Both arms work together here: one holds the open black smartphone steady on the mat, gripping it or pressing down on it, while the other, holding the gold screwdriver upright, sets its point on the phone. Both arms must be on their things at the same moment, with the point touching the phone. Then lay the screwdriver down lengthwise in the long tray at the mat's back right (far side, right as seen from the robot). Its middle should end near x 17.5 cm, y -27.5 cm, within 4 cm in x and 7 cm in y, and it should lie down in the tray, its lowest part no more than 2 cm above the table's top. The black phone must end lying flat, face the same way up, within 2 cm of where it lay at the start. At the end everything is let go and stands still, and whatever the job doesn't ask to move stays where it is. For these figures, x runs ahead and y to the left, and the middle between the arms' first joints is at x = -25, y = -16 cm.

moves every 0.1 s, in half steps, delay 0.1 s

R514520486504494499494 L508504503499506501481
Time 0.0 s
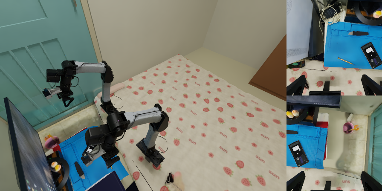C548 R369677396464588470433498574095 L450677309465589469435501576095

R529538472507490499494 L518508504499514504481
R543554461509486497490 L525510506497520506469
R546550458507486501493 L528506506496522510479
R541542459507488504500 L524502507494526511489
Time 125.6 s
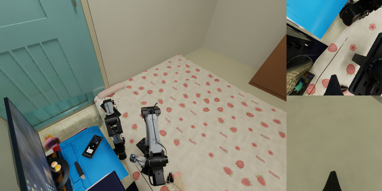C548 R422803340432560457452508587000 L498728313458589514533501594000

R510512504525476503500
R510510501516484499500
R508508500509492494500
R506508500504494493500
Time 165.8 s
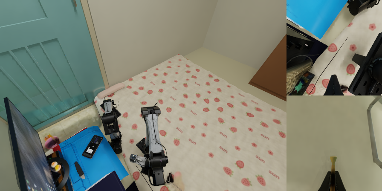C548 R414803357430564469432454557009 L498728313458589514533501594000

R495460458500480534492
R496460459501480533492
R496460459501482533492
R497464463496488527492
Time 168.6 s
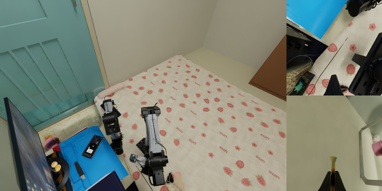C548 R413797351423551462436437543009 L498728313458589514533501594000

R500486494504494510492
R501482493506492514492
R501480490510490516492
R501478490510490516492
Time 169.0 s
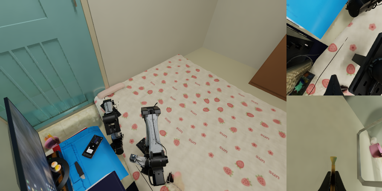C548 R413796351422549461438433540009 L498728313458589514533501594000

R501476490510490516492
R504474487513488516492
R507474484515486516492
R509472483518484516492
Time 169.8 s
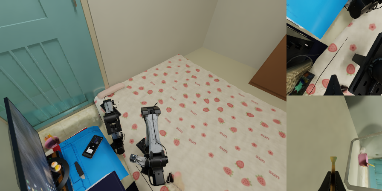C548 R414793350420544459446418517009 L498728313458589514533501594000

R519468470518478507492
R516474476513484504492
R519480479514484500492
R524484479517482497492
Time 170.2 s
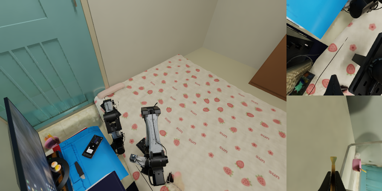C548 R415791348421544457450413504009 L498728313458589514533501594000

R527490482520482492492
R528494483521484487492
R528498486520486486492
R528502489520486486492
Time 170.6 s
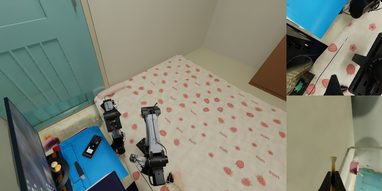C548 R417791347424547456451413492009 L498728313458589514533501594000

R531502486519484485492
R530500485519486485492
R531498483517484483492
R534496483519484485492
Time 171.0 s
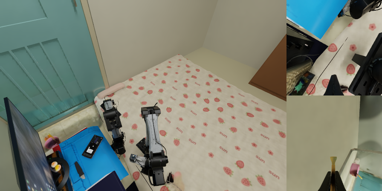C548 R419793348427554458449416480009 L498728313458589514533501594000

R533496485516484485492
R534498486516486485492
R534498486516486485492
R535498488514486483492
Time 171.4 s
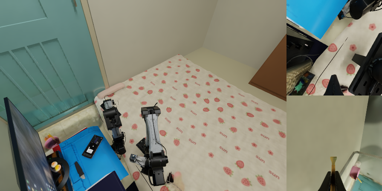C548 R422794348431560459448420470009 L498728313458589514533501594000

R534496489513488482492
R535496490511492480492
R534496492510494479492
R535496490507496479492
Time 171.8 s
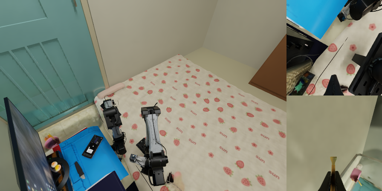C548 R425795349435565461446424462009 L498728313458589514533501594000

R535496493506496477492
R535496493506498477492
R534496495504500476492
R535494493503500477492
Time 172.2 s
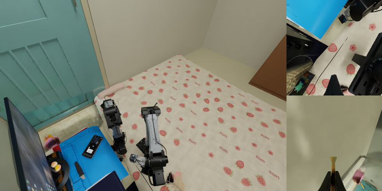C548 R427797350439570463444429458009 L498728313458589514533501594000

R535494493503500477492
R537494495503500477492
R540494497504500476492
R542496500504500476492
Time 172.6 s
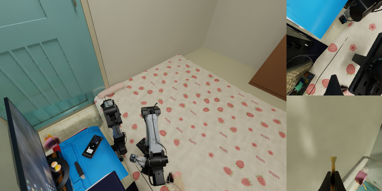C548 R429797350442573465441432457009 L498728313458589514533501594000

R545498500506500475492
R547498502506500475492
R547500505507500473492
R551500506509498472492
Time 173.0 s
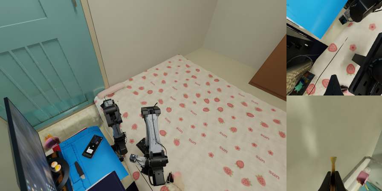C548 R430796351443575467438434456009 L498728313458589514533501594000

R554500509509498472492
R552500510510498473492
R542494506507500476492
R542490506507500476492
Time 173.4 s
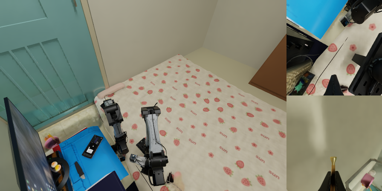C548 R435798352449580469435441453009 L498728313458589514533501594000

R538486502506502477492
R537482500504502479492
R537480500504502479492
R538480499504502479492
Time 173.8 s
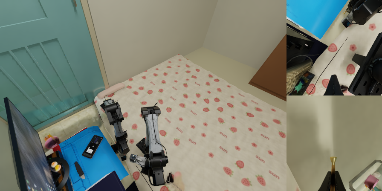C548 R438798354453584472432446451009 L498728313458589514533501594000

R538478499504502482492
R535478499504502482492
R535476499504502482492
R534474500504502482492
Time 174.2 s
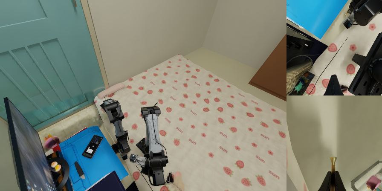C548 R441797355456586474430449450009 L498728313458589514533501594000

R533474499504500482492
R533472499504500482492
R533472499504500484492
R533472502504500484492
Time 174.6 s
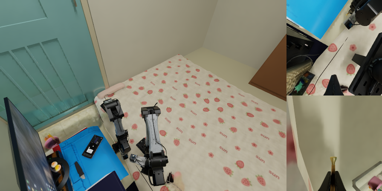C548 R443795356459588476429452449009 L498728313458589514533501594000

R533472502504500484492
R531470500504500484492
R530470499504500484492
R530470499504500484492
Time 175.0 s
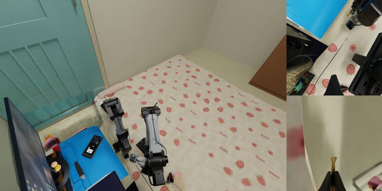C548 R445793357460589477429454447009 L498728313458589514533501594000

R531470500504502484492
R531468500503502483492
R531468500503502483492
R528466500503502483492
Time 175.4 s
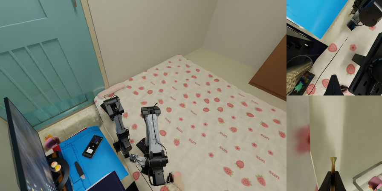C548 R446791358462590479428457446009 L498728313458589514533501594000

R528468503504502484492
R528468503504502484492
R528468503504502484492
R527468502504502484492
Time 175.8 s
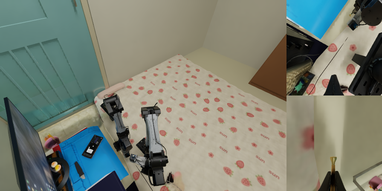C548 R448788358464591480427459445009 L498728313458589514533501594000

R528466500503502483492
R528466500502502484492
R528464500502502484492
R527466502503502486492
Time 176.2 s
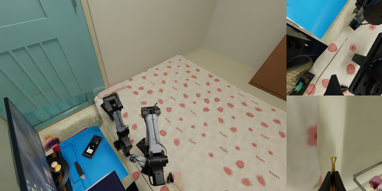C548 R449786359465592481426461445009 L498728313458589514533501594000

R524472502503502486492
R520476500503502486492
R520480500502502487492
R520480497502502487492
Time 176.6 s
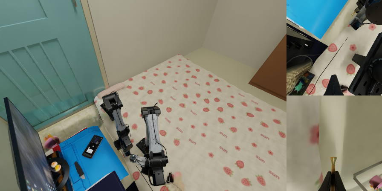C548 R450784359466592482426462445009 L498728313458589514533501594000

R520482497502502487492
R520482497502502487492
R520480494499502487492
R520480494499502487492
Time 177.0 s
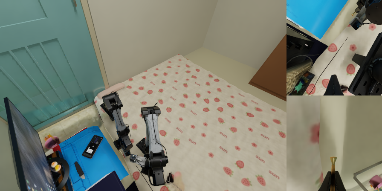C548 R450784360466592482426462444009 L498728313458589514533501594000

R520480494499502487492
R520480494499502487492
R520482494499502487492
R520482494499502487492
R517484494500502489492
R513488499501502490492
R513490499501502493492
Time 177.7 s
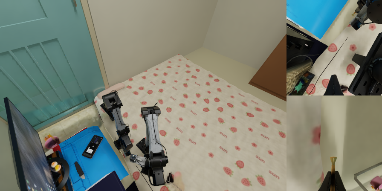C548 R451783359468593482425463445009 L498728313458589514533501594000

R511490497500502492492
R511490497500502492492
R511490497500502492492
R511490497500502492492
R511490497500502492492
R511490497500502492492
R511490497500502492492
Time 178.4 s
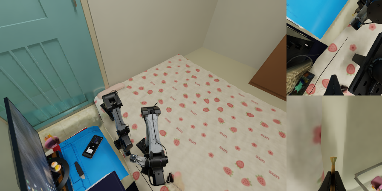C548 R451783359469593482425464445009 L498728313458589514533501594000

R510490496
R506492497
R504496499
hold
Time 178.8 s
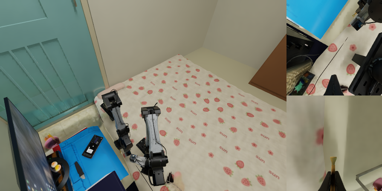C548 R452782359471594482423466445009 L498728313458589514533501594000

hold
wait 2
R501486499
R501474499
R503452500
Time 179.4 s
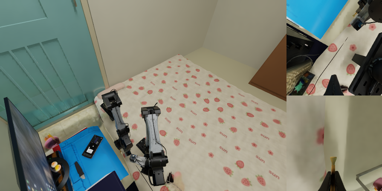C548 R453781359472594483423467445009 L498728313458589514533501594000

R503434500
R501414504
R499402507
R497398508504500504492
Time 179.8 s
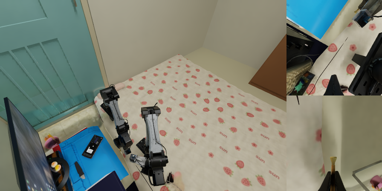C548 R454769357473594480422466447009 L498728313458589514533501594000

R493398510507498504492
R489400506504498499492
R484402501501496490492
R479406487497496483492
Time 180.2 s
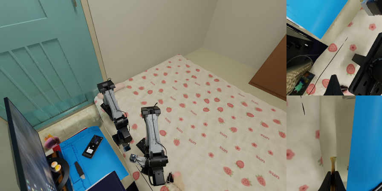C548 R455751356475594477422467448009 L498728313458589514533501594000

R473410470493494476492
R469424449490492470492
R468436436488490467492
R468458425486488466492
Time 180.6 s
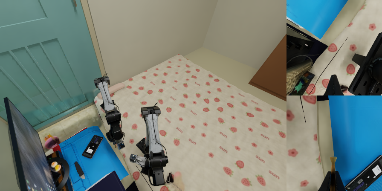C548 R449736350487595473417474451009 L498728313458589514533501594000

R472472421485486465492
R486484429485484470492
R488498422482484470492
R487514415482484467492
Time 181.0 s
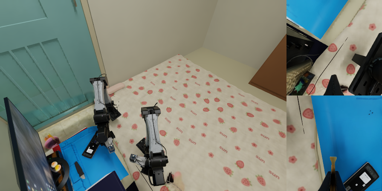C548 R442730340502594466414484452009 L498728313458589514533501594000

R486524421485486470492
R482534416480488469492
R487536415476486467492
R491534422478486469492
